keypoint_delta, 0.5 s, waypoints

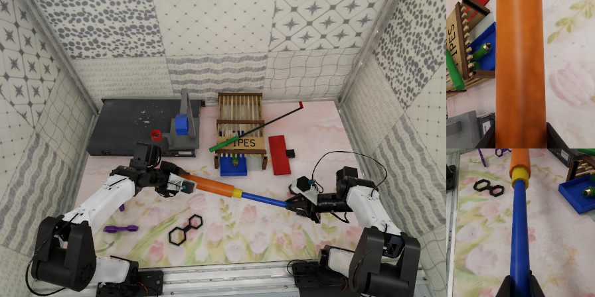R 195 805 333, -85 50 16, 27 14 95, 19. L -146 809 428, 61 72 32, -25 56 -79, 42. Camera 928, -2 82 57, 100 2 0

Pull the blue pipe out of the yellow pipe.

R512498498502496516492493480 L500500501510475534489522467
